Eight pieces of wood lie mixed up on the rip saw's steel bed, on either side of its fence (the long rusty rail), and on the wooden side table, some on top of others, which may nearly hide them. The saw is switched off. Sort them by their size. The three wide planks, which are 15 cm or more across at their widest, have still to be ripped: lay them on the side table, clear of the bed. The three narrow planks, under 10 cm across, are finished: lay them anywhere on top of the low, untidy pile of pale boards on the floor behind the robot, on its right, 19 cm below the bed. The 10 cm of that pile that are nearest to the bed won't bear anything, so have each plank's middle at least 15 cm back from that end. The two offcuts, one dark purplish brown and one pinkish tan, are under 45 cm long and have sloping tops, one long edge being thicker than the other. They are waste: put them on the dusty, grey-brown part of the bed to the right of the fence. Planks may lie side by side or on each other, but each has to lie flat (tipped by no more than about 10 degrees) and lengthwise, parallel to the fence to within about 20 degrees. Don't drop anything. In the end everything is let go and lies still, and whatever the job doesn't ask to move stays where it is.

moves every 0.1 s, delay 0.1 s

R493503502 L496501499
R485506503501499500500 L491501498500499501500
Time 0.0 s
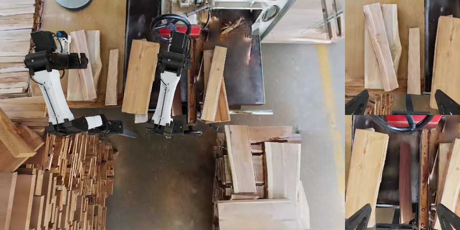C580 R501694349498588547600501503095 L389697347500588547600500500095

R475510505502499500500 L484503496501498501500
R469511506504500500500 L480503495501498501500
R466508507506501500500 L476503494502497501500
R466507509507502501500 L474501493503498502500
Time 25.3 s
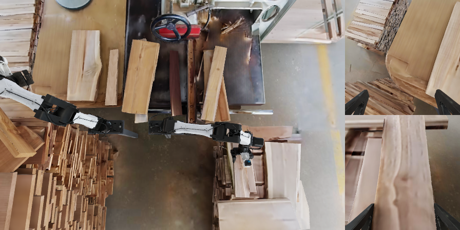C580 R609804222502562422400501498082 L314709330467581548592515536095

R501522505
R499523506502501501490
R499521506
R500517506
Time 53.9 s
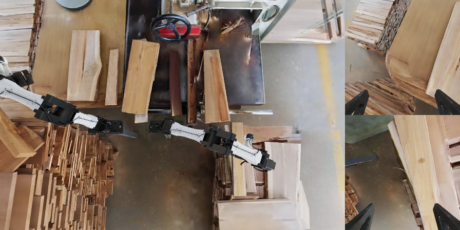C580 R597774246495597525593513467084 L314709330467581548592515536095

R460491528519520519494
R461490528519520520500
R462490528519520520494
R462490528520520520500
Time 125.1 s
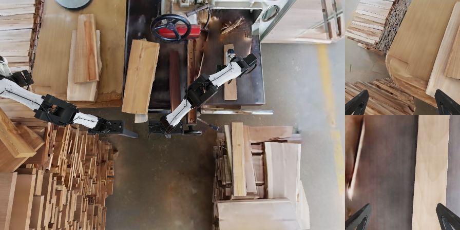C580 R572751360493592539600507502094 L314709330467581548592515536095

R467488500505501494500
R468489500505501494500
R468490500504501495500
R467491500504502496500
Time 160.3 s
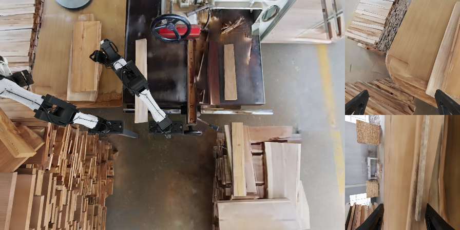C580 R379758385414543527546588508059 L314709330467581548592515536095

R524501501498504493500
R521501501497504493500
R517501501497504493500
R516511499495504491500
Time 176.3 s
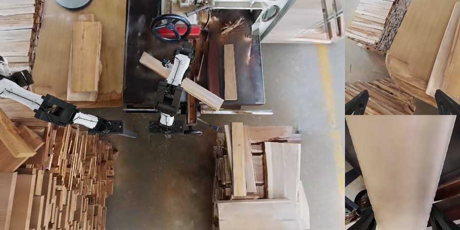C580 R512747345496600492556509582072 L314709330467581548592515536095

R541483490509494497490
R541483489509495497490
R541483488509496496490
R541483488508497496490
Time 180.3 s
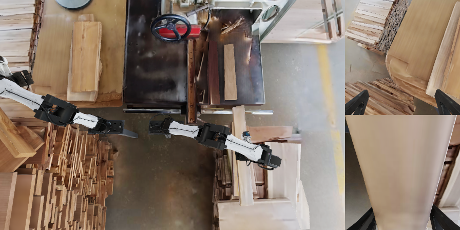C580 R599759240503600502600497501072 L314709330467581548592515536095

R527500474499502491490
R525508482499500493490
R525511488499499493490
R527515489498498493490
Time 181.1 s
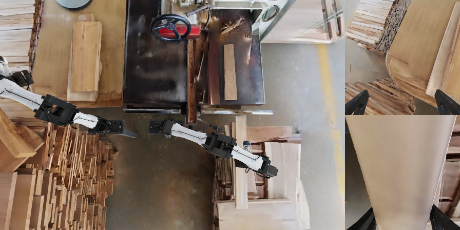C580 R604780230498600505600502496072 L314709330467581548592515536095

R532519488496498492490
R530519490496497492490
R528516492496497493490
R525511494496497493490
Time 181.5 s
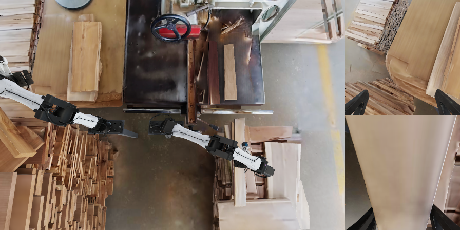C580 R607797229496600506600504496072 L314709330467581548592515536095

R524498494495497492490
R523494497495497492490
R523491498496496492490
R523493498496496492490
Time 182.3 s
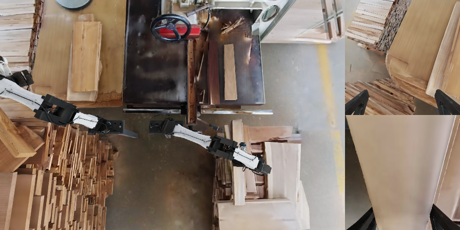C580 R608805228495600502600505497072 L314709330467581548592515536095

R518495502500497493490
R517498503500497493490
R517498503500497493490
R517499503500497493490
R516501503500497493490
R516500503500497493490
R516500503500497493490
R516500503500497493490
R516500503500497493490
R516500503500497493490
R515501503500497493490
R514500503500497494490
R514500503500497494490
R514500503500498494490
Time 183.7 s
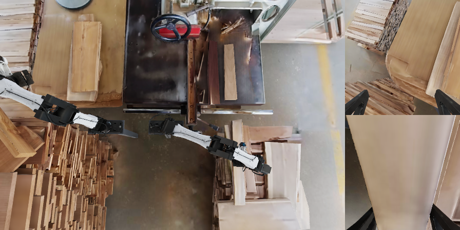C580 R609805228497600501600503497072 L314709330467581548592515536095

R512500503500498495490
R508500503500498497523
R507499503500498497523
R506499503500499498521
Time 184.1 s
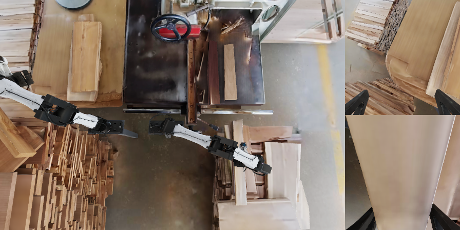C580 R612806228502600501600498499093 L314709330467581548592515536095

R499499502
R496497498
R496498497
R497498497
R497497498
R497498498
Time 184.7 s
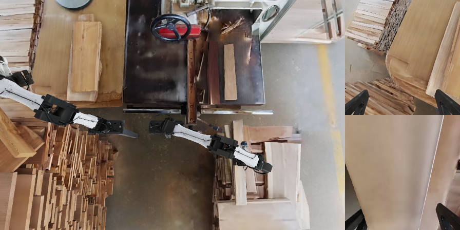C580 R612806230502600501600498500094 L314709330467581548592515536095

R498498498
R500498498
R501498499
R501498499
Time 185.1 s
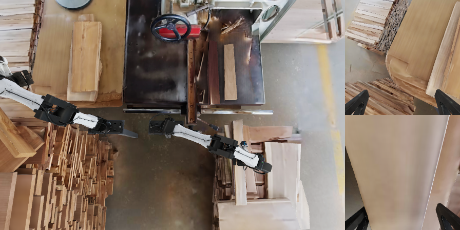C580 R612806230501600502600499500094 L314709330467581548592515536095

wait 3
R498496499
R496493499
R494484499
R495472498
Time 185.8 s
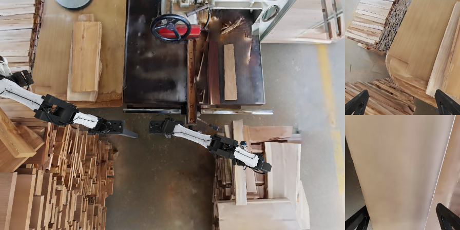C580 R609808231498600503600502500094 L314709330467581548592515536095

R502455496498500496500
R503444496498500496500
R499444498499500496500
R491449501
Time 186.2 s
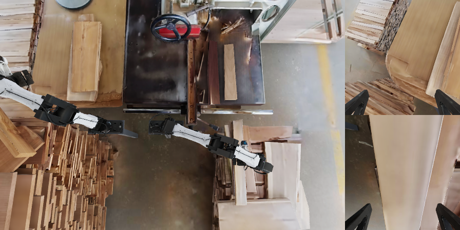C580 R610798231501600502600499500094 L314709330467581548592515536095

R481456505
R477459507
R476460508
R479459508
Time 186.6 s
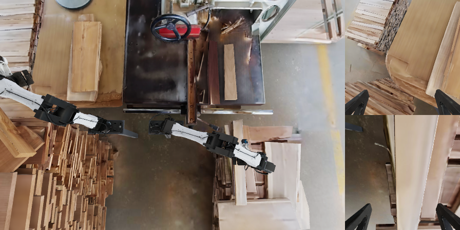C580 R604786233499600502600501500094 L314709330467581548592515536095

R484462506499500497500
R486466505499500497500
R492477503
R496486501
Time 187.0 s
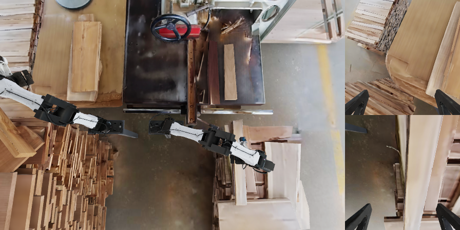C580 R599776236500600502600500500094 L314709330467581548592515536095

R498493501
R498495501
R498494501
R499494500
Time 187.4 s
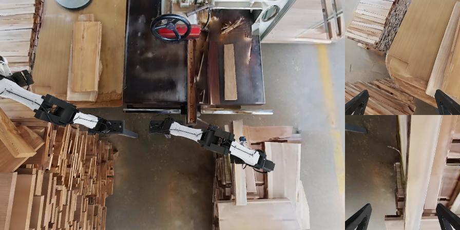C580 R598775236500600502600500500094 L314709330467581548592515536095

R500493500
R501493499
R501495499
R501498499
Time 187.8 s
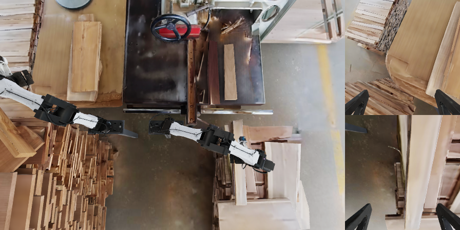C580 R598773236501600502600499500094 L314709330467581548592515536095

hold
R500502500
R500502500
R500502500
hold
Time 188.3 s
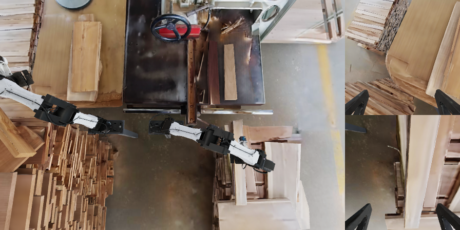C580 R598773236501600502600499500094 L314709330467581548592515536095

hold
hold
hold
hold
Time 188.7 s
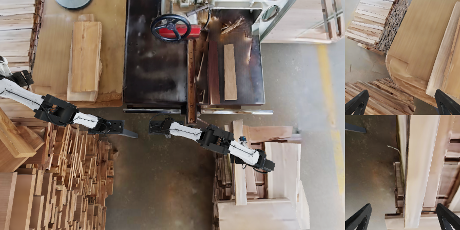C580 R598773236502600501600498500094 L314709330467581548592515536095

hold
hold
hold
hold
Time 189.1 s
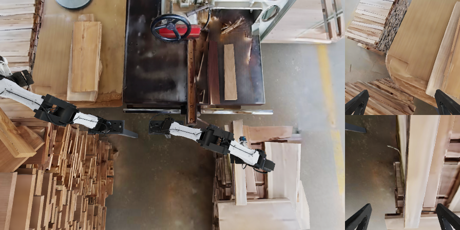C580 R598773236502600501600498500094 L314709330467581548592515536095

hold
hold
hold
hold
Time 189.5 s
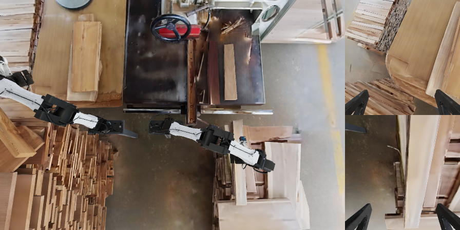C580 R598773236502600501600498500094 L314709330467581548592515536095

done
